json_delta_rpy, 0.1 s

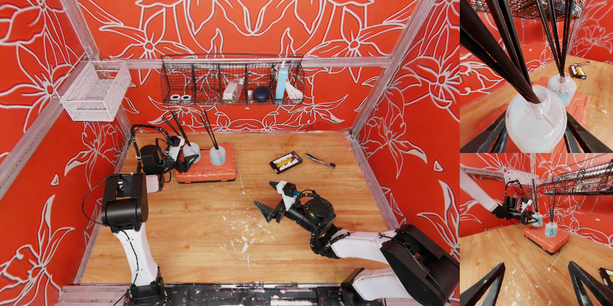R 281 -49 181, 63 78 -2, 78 -63 0, 92. L 508 232 136, 68 -71 -16, -72 -69 0, 68. Camera -130 69 877, 65 0 -76, 0 -100 0

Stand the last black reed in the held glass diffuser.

{"right": {"position": {"x": -0.1, "y": -0.2, "z": 0.9}, "grip": 1.00}, "left": {"position": {"x": -0.6, "y": -0.3, "z": -4.2}, "grip": 0.62}}
